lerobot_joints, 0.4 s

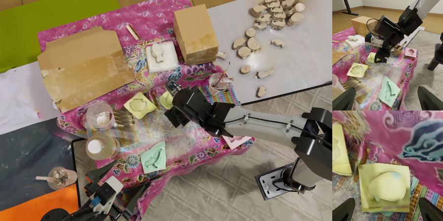R joints 42 107 58 -5 13 13, 355 -55 37, 57 21 -79, 40 -92 5, 92. L joints -19 26 29 -26 39 15, 167 152 228, 47 -82 -31, -87 -50 0, 91. Camera 144 60 843, 24 -8 -97, -32 -95 0
{"right_j1.pos": 41.7, "right_j2.pos": 106.8, "right_j3.pos": 57.9, "right_j4.pos": -5.4, "right_j5.pos": 13.0, "right_j6.pos": 13.0, "right_grip.pos": 100, "left_j1.pos": -18.8, "left_j2.pos": 26.0, "left_j3.pos": 28.5, "left_j4.pos": -26.2, "left_j5.pos": 38.6, "left_j6.pos": 15.4, "left_grip.pos": 99}

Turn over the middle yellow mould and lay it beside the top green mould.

{"right_j1.pos": 41.3, "right_j2.pos": 112.0, "right_j3.pos": 61.0, "right_j4.pos": -2.8, "right_j5.pos": 12.9, "right_j6.pos": 12.6, "right_grip.pos": 100, "left_j1.pos": -18.8, "left_j2.pos": 26.0, "left_j3.pos": 28.5, "left_j4.pos": -26.2, "left_j5.pos": 38.6, "left_j6.pos": 15.4, "left_grip.pos": 100}
